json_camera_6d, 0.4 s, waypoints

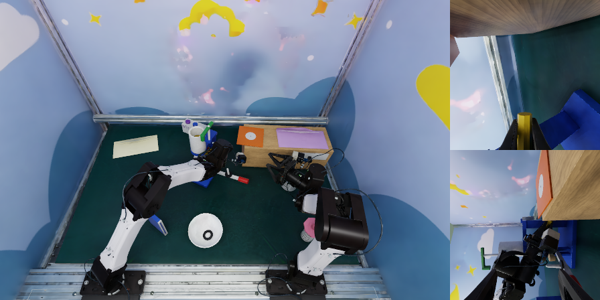R 180 44 872, -70 -53 47, 0 67 75, 66. L -13 -6 1018, 14 -37 92, -14 91 39, 14. Camera 880, 2 -63 -77
{"right": {"position": [0.180, 0.044, 0.872], "rotation": [0.710, -0.525, 0.470, -0.002, 0.665, 0.747], "gripper": 0.066}, "left": {"position": [-0.013, -0.006, 1.018], "rotation": [0.980, 0.181, -0.077, -0.137, 0.911, 0.390], "gripper": 0.014}}

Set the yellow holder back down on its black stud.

{"right": {"position": [0.180, 0.044, 0.872], "rotation": [0.710, -0.524, 0.471, -0.003, 0.666, 0.746], "gripper": 0.067}, "left": {"position": [-0.007, -0.020, 0.999], "rotation": [0.976, 0.150, -0.160, -0.054, 0.872, 0.487], "gripper": 0.000}}
